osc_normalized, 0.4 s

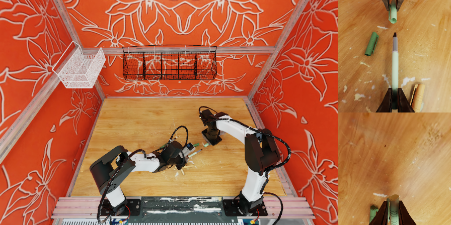R 328 -179 48, 6 -8 -100, -86 -51 -1, 16. L 238 -36 39, 36 -65 -67, -87 -50 2, 9. Camera -131 54 877, 64 1 -77, 0 -100 -1

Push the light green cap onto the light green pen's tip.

[-0.005, -0.002, -0.001, 0.000, 0.000, 0.000, 1.00, 0.000, 0.000, 0.001, 0.000, -0.002, 0.001, 1.00]
